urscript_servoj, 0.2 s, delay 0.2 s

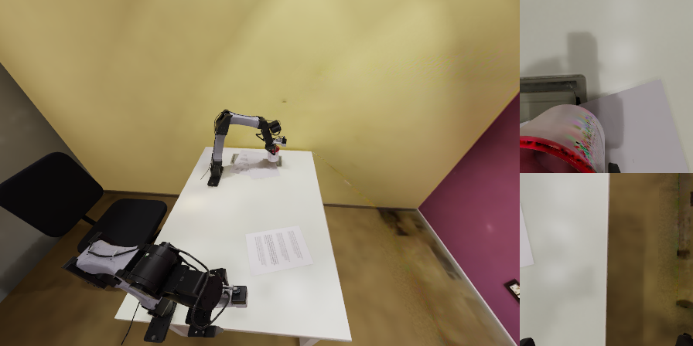R joints -12 77 98 -85 -5 -13, 275 -431 307, 44 1 -90, 3 -100 0, 92. L joints 21 105 89 -54 9 23, 400 523 138, 36 -2 -93, -6 -100 0, 9. Camera 384 -560 898, -6 75 -66, 100 8 0
servoj([-0.2163, 1.3480, 1.7176, -1.4853, -0.0938, -0.2226]) # right
rq_move(0) # right
servoj([0.3742, 1.8295, 1.5460, -0.9373, 0.1612, 0.4089]) # left
rq_move(229) # left

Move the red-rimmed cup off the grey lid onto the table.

servoj([0.2563, 1.9937, 1.7033, -0.9468, 0.1068, 0.2556]) # left
rq_move(244) # left
